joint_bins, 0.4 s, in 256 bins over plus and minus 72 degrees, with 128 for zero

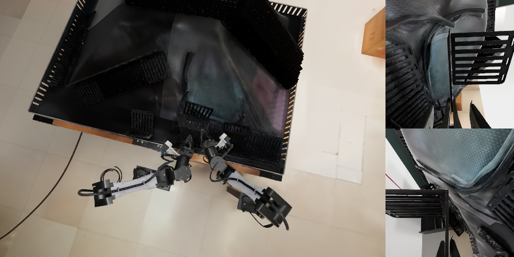R joints 63 104 51 48 30 101, 303 98 221, 83 55 -5, -14 11 -98, 4. L joints -62 51 25 8 -60 -96, 246 155 238, 99 -2 -14, 14 -14 98, 39. Camera 116 105 1134, 20 5 -98, 24 -97 0

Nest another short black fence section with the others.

128 128 128 128 128 128 0 133 131 126 138 134 132 110
